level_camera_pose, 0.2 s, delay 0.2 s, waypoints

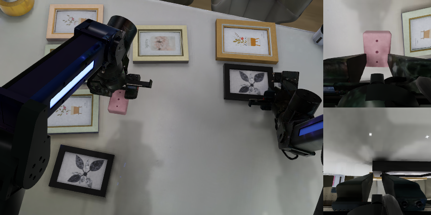R 363 824 365, 5 59 81, -100 1 5, 16. L -75 720 299, 7 100 -1, -99 8 15, 36. Camera 846, 4 94 35, 100 -4 0
R591706341505559581400501505016 L481680325507600499401508515036

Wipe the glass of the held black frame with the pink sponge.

R591705342504558581400501505000 L482681325509600498401509514024
